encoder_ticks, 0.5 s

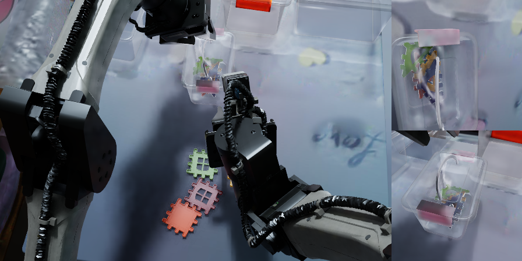R joints 40 96 38 33 26 11, 381 -15 109, 91 17 -39, 19 -98 1, 28. L joints -14 143 148 -78 22 -14, 503 34 148, 18 -43 -89, -10 -90 42, 35. Camera 22 6 726, 46 5 -88, 3 -100 -4
2498,3146,2476,2428,2345,2174,28,1884,3672,3736,1158,2293,1883,35

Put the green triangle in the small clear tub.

2498,3146,2476,2427,2345,2174,28,1905,3661,3796,1065,2288,1896,36
